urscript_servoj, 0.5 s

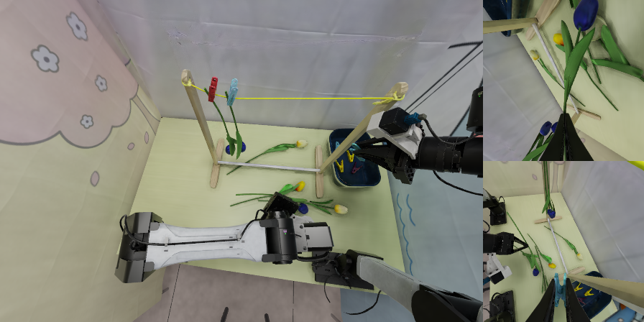R joints -4 80 105 -92 -42 -69, 258 -212 357, 33 65 -68, 93 -33 13, 15. L joints -81 109 93 -65 -41 37, 171 -60 165, 66 -2 -75, -68 40 -61, 3. Camera 58 9 730, 36 9 -93, 12 -99 -5
servoj([-0.0729, 1.4027, 1.8354, -1.6132, -0.7405, -1.2055]) # right
rq_move(213) # right
servoj([-1.4174, 1.8982, 1.6234, -1.1319, -0.7100, 0.6374]) # left
rq_move(246) # left

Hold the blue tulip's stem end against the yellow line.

servoj([0.0427, 1.3951, 1.9634, -1.5160, -0.9227, -0.9409]) # right
rq_move(255) # right
servoj([-1.3465, 1.9313, 1.8026, -1.2540, -0.7820, 1.0046]) # left
rq_move(255) # left
